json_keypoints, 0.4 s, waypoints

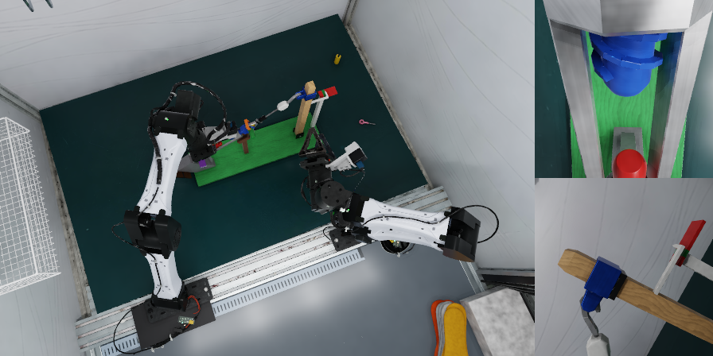R 265 -216 280, 96 -29 4, -11 -47 -87, 58. L 381 59 138, 0 -26 -97, -100 -1 0, 29. Camera 9 12 1093, 23 -8 -97, -34 -94 0
{"right": {"points": [150.6, -180.6, 275.2, 269.5, -197.3, 313.9, 260.9, -234.2, 245.6]}, "left": {"points": [380.4, 89.4, 253.9, 356.5, 58.4, 137.9, 405.3, 58.7, 138.0]}}

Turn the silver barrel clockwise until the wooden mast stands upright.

{"right": {"points": [150.6, -180.4, 275.0, 269.5, -197.0, 313.9, 260.9, -234.1, 245.2]}, "left": {"points": [380.6, 90.1, 253.2, 336.7, 58.3, 138.2, 420.9, 57.0, 137.2]}}
